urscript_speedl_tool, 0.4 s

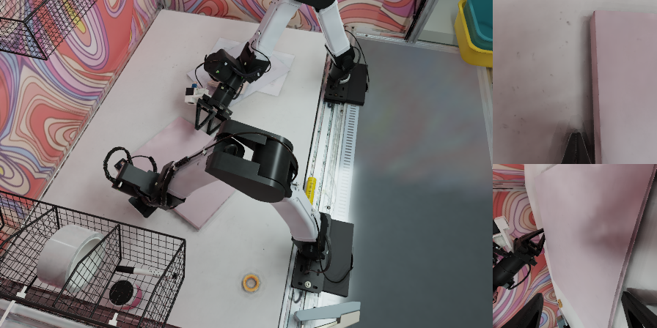R -129 768 577, -52 50 -69, 31 87 40, 76. L -276 796 371, -45 82 36, 62 0 78, 0. Camera 810, 0 86 51, 100 0 0

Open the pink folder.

speedl(in_tool([0.006, -0.023, 0.025, 0.00, 0.01, -0.02]), a=5) # right
rq_move(54) # right
speedl(in_tool([0.001, 0.006, 0.000, 0.00, 0.00, 0.00]), a=5) # left
rq_move(255) # left
